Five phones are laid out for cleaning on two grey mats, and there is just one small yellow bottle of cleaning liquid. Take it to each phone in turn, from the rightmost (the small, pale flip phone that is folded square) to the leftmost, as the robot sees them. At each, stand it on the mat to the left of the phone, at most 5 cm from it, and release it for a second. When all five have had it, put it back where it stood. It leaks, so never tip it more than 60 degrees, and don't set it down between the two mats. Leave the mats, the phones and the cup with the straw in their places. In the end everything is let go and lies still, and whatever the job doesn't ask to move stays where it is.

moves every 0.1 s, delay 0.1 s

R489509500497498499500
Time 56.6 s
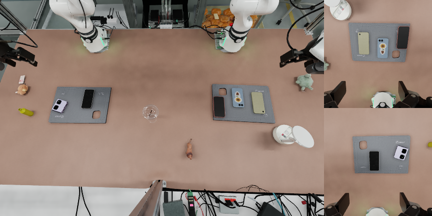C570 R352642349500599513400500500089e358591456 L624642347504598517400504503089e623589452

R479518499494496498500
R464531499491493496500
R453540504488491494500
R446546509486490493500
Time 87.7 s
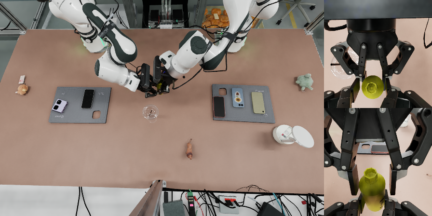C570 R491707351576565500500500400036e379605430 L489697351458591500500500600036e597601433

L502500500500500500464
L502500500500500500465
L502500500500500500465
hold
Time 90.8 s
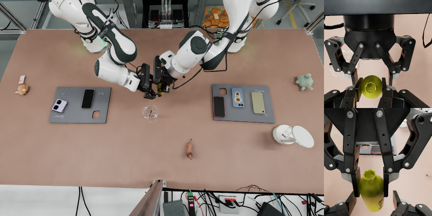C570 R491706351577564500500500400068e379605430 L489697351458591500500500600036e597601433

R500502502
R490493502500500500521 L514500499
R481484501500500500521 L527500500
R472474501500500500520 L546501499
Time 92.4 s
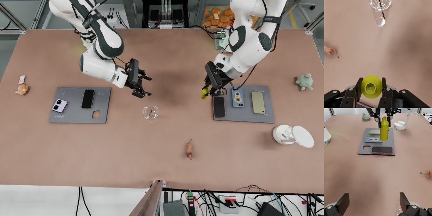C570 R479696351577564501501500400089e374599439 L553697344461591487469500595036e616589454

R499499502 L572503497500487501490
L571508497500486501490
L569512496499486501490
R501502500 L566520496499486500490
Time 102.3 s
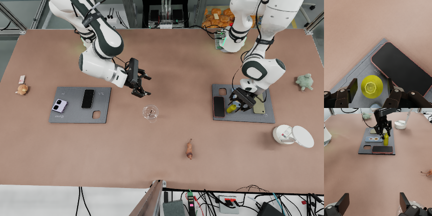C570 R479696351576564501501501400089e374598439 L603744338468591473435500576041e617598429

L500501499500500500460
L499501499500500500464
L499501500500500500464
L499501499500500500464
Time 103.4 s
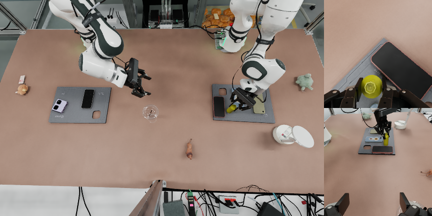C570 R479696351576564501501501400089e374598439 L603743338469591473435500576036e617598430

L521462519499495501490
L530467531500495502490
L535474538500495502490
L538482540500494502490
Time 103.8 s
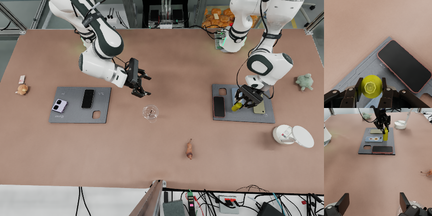C570 R479696351576564501501501400089e374598439 L610736340471591471432501573036e619594437

L540488539500494501490
L539492538499495501490
L538495535499496501490
L534497531498497501490
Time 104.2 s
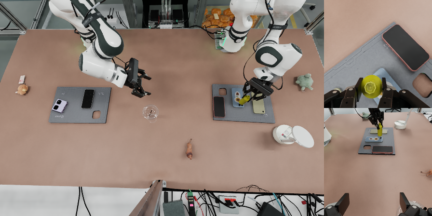C570 R479696351576564501501501400089e374598439 L623734350473591470426500567036e623591445

L530499527498497501490
L524501522497498501490
L519502517497500501490
L514504513497501501490
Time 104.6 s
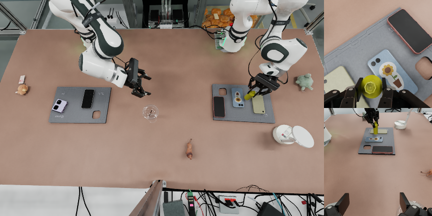C570 R479696351576564501501501400089e374598439 L633736359474592470423499563036e625590449

L511506509497501501490
L508507505497501501490
L506509502497501501490
L505511500
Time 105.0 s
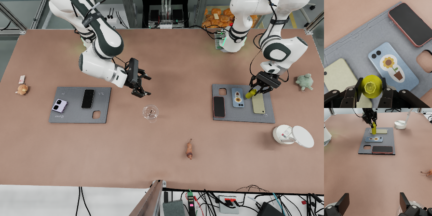C570 R479696351576564501501501400089e374598439 L635738362474591469422499563036e625590449

L504512499
L504511497
L504510495
L504508493
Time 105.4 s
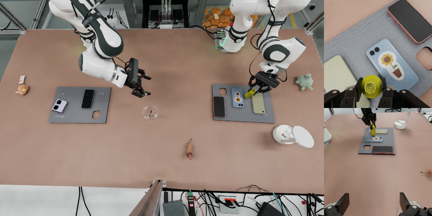C570 R479696351576564501501500400089e374598439 L636741363474591469422499563036e625591447

L504506491
L504505490
L504505489
L503504490
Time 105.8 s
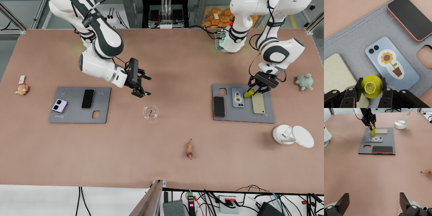C570 R479696351577564501501501400089e374598439 L636743364474591469422499563036e625591445

L503503490
L503502490
L503501490498502500490
L503501490498502500490
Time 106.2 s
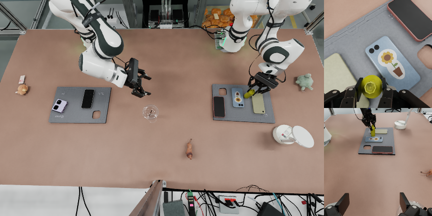C570 R479696351577564501501501400089e374598439 L636743364474591469422499563036e625591444

L503501492
L502502495
L501502497
hold
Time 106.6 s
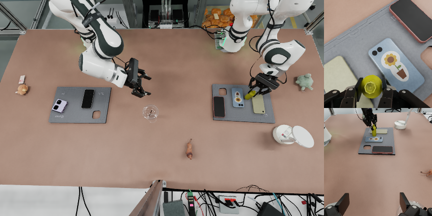C570 R479696351577564501501501400089e374598439 L637744361473591468423500564036e626592442

hold
hold
L499499501
L500499502
L500499501500500500536
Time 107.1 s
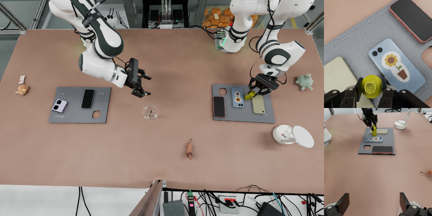C570 R479696351577564501501501400089e374598439 L637744361473591468423500564036e626592442

L501500500500500500536
L501500500500500500536
L501500500500500500529
L500500500500500500517
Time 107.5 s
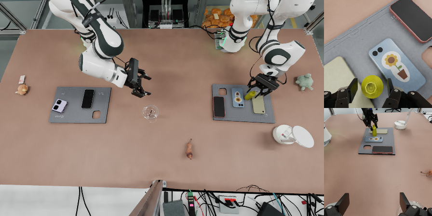C570 R479696351577564501501501400089e374598439 L637744361473591468423500564061e626592442

L500500500500500500505
hold
hold
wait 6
L500500500500500500460
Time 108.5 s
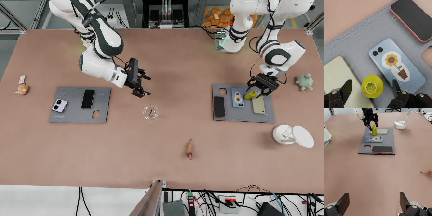C570 R479696351577564501501501400089e374598439 L637744361473591468423500564072e626592442

L500500500500500500460
L500500500500500500460
L500500500500500500460
L500500500500500500460
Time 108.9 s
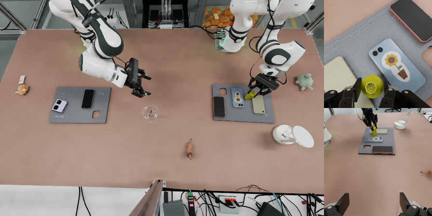C570 R479696351577564501501501400089e374598439 L637744361473591468423500564038e626592442

L500500500500500500464
L500500500500500500465
L500500500500500500465
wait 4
L501487500
L503474500500499500490
L515465497500496500490
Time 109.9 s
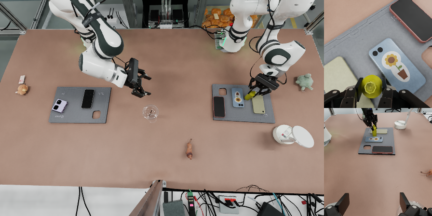C570 R479696351577564501501501400089e374598439 L637743361473591469424500565036e626592443

L527459494499493501490
L538464494499491501490
L544473495499491502490
L546483494500491501490
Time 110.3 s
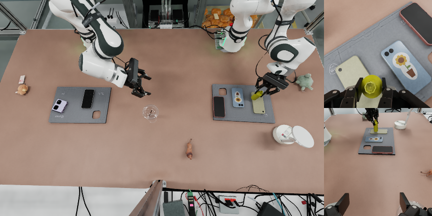C570 R479696351577564501501501400089e374598439 L647734357476591466420501560036e628590448

L547491491501491501490
L543498490501492501490
L540505489502492501490
L534512490503494501490
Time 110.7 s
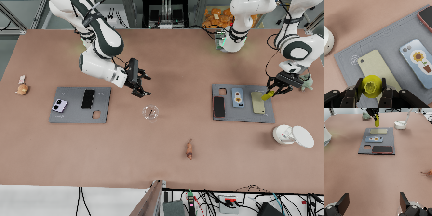C570 R479696351577564501501501400089e374598439 L659732355478590462416502554036e630591448

L529515491503495500490
L522518492502497500490
L517518493
L512517495
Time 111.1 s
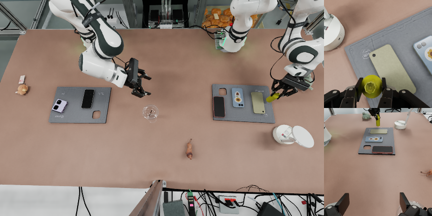C570 R479696351577564501501501400089e374598439 L667736353479591463413501550036e632593441

L509516496
L506513497
L504511497
L502509498
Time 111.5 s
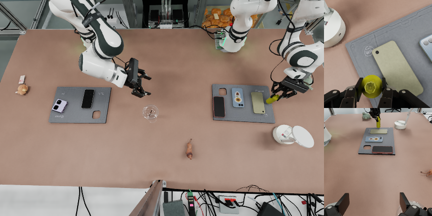C570 R479696351577564501501501400089e374598439 L669740353479591463413501550036e633595436

L502508498
L501507498
L501506498
L501505497
